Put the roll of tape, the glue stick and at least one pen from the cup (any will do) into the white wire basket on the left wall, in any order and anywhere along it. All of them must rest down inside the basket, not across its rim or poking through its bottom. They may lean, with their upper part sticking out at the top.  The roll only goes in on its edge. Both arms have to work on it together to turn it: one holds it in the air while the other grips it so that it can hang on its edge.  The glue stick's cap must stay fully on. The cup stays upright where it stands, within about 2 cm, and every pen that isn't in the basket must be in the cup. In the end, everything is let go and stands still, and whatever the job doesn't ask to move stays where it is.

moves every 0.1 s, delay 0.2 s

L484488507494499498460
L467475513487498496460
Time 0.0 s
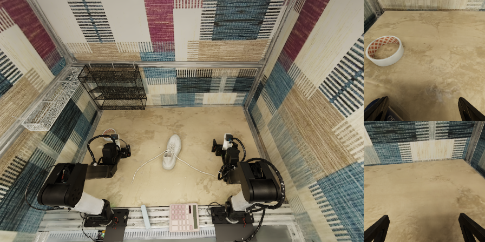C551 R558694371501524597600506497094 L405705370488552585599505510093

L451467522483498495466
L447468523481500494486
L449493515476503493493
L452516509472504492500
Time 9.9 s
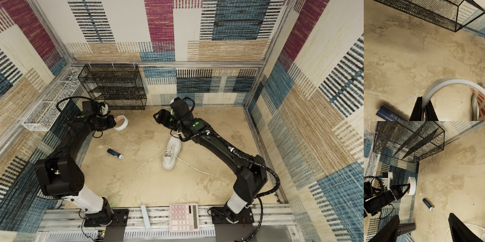C551 R471642370432546557562577512066 L402671388515578561595471513006

R469490495492496508500 L548462475500499484495
R481493495495497505500 L536464480501498487495
R489495496497498503500 L528465484502498489495
R494496496 L517472487503499492495
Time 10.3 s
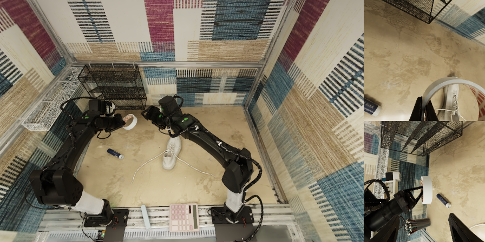C551 R456638370424543548552585506066 L421661381527575560589457513006

R496496497 L508478490503499494495
R496496497 L504482492502500496495
R496496497 L504484492502501497495
R496496497 L504483493503501497495
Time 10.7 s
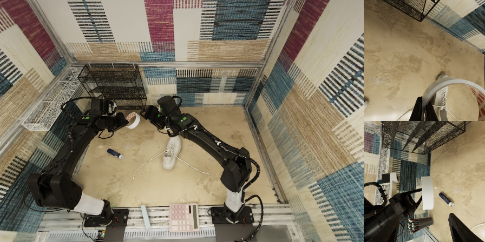C551 R455638370423543547551586505066 L425657379530573561586452515006

R496496497 L504483493503501498495
R496497497 L504483494503502498495
R497499498 L504483494503502498495
R499501499 L503483494504502498495
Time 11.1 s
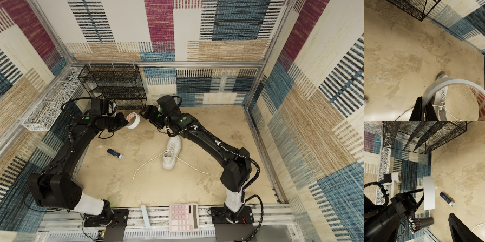C551 R455637370423543547550586505066 L425657379530574560586451516006

L503483494504502498495
L503483494504502498495
L503483494503502498495
L503483494504502498495
L503483494503502498495
L503483494504502498495
L503483494504502498495
L503483494504502498495
L503483494504502498495
L503483494504502498495
L503484495503501498495
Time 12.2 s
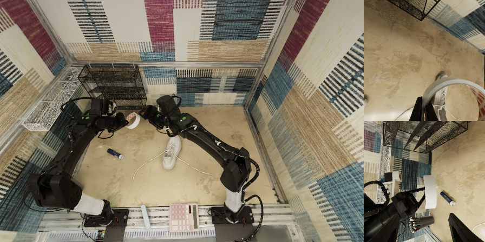C551 R454637369422543546550586505066 L425657378530574560586451516006

L502488496
L502494499
hold
hold
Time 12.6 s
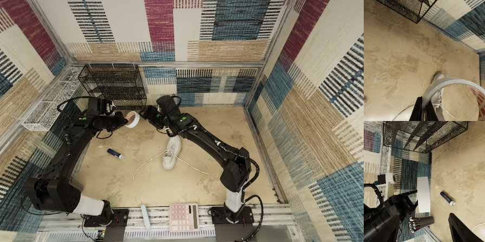C551 R454637369422543546550586505066 L426653377532571562585450514006

hold
R490505505
R480510509
R474513511
R475513510
R481507509
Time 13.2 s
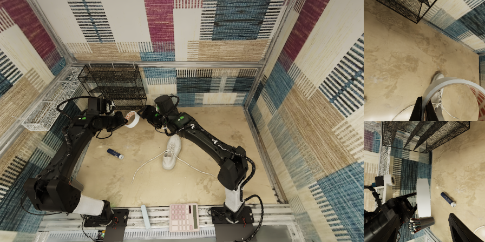C551 R450639371422543545551586505066 L426652377532571562585449514006

R489498508502502502500
R492494507503503502500
R492494507503502502500
R491496507503502502500
